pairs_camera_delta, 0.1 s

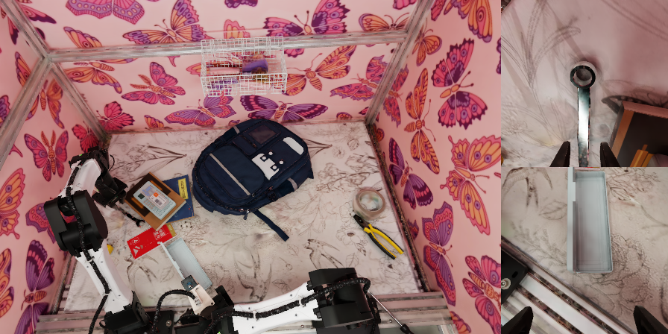R -132 372 813, -36 0 93, 80 -51 31, 86. L -477 135 1052, -3 62 78, 54 -65 53, 25. Camera 983, -3 -54 -84

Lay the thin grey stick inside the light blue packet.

R: grip=-1 | L: position x=-4 y=+9 z=+13 rotation rx=+0.3 ry=-0.1 rz=+0.0 grip=-1
